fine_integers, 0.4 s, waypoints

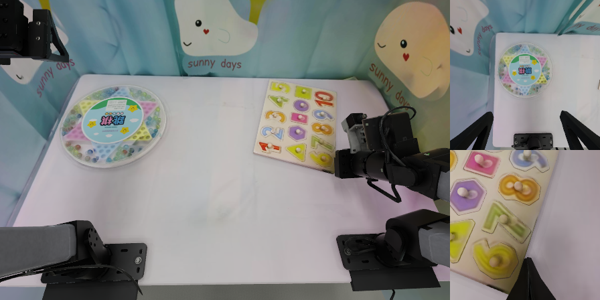R 220 -270 14, 54 2 -84, 4 -100 0, 0. L 272 344 302, 46 -3 -89, -1 -100 2, 92. Camera -59 55 546, 52 -4 -86, -4 -100 2
22036,-26979,1426,-30053,-649,-8758,0,27213,34449,30211,30245,-89,7436,9200

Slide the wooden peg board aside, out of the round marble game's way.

20998,-27939,2426,-30491,1040,-8014,0,27211,34446,30215,30243,-91,7437,9200
